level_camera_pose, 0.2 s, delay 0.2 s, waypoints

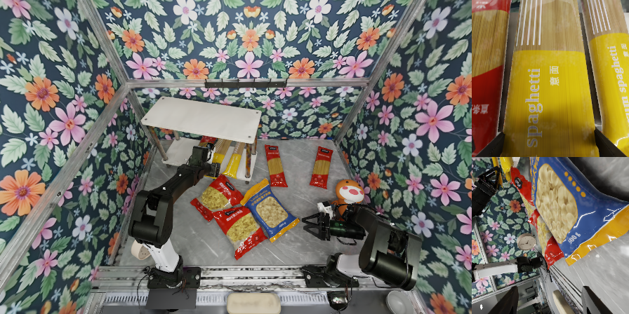R 284 794 283, -89 36 27, 31 93 -21, 58. L -124 774 567, 23 73 65, 95 -3 -30, 72. Camera 897, -1 78 63, 100 1 0
R571698321411536527531593479058 L469694392523573565595497470072

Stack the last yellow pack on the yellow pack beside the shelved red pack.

R571702322411535530530594482058 L467693393518571568597500474032
